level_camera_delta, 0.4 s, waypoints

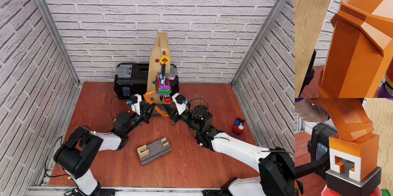R 113 631 482, -64 9 77, 75 -15 64, 50. L 31 662 491, 71 -12 69, 61 -40 -69, 16. Camera 887, 1 78 63, 100 -1 0

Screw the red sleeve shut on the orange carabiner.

R503491502503503502490 L503499497500503500485
